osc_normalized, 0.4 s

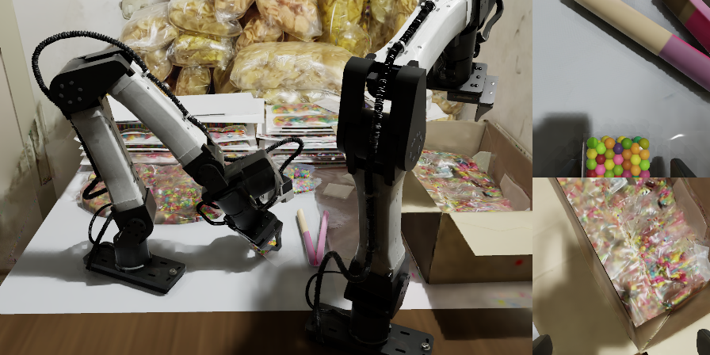R 275 -277 319, 48 -2 -88, -2 -100 2, 94. L 174 24 25, 49 -24 -84, -44 -90 0, 58. Camera -629 -319 642, 81 35 -48, 40 -92 0

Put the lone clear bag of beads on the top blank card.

[0.000, 0.000, 0.000, 0.000, 0.000, 0.000, -1.00, -0.004, 0.003, -0.001, -0.001, 0.000, -0.001, -0.22]
